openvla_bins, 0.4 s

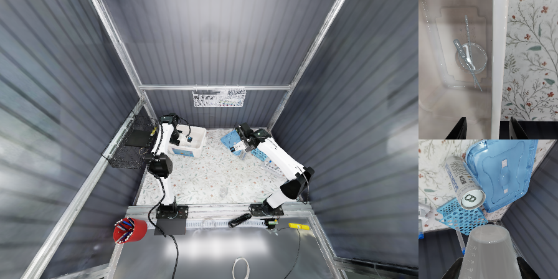R 255 25 784, 25 8 97, -39 -90 17, 50. L -226 21 864, 2 51 86, -20 85 -50, 40. Camera 902, 0 -63 -77

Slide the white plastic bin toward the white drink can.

128 127 127 129 128 128 124 128 130 133 130 129 126 114
